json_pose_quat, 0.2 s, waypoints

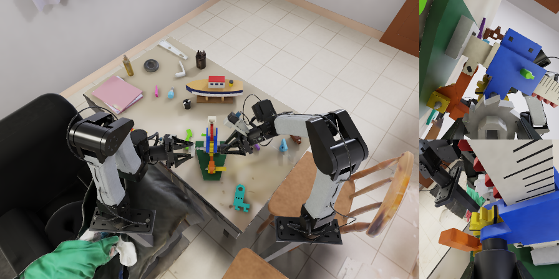R 251 -30 91, -24 88 -41, 89 3 -46, 36. L 240 97 87, 24 -96 -11, 48 2 88, 49. Camera -189 0 857, 53 3 -85, 5 -100 -1
{"right": {"position": [0.251, -0.030, 0.091], "rotation": [0.501, -0.667, -0.512, -0.205], "gripper": 0.036}, "left": {"position": [0.240, 0.097, 0.087], "rotation": [0.661, 0.697, 0.267, -0.082], "gripper": 0.049}}

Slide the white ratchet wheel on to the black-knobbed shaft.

{"right": {"position": [0.251, -0.030, 0.090], "gripper": 0.000}, "left": {"position": [0.243, 0.092, 0.089], "rotation": [0.665, 0.694, 0.264, -0.075], "gripper": 0.007}}
